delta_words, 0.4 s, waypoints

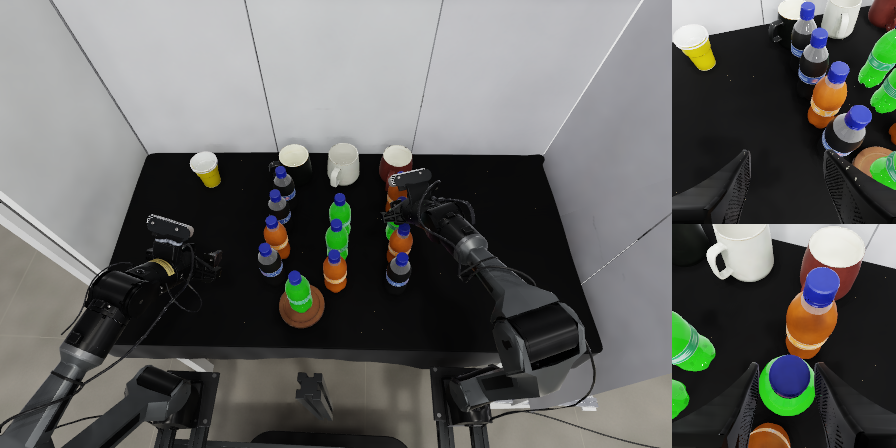R 141 758 519, -19 72 66, 96 0 28, 37. L -277 688 361, 22 70 68, 95 0 -31, 51. Camera 912, -2 85 52, 100 2 0

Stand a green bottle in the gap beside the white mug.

R left 3 up 20 away 2 tipaway 0 close 25 L open 1
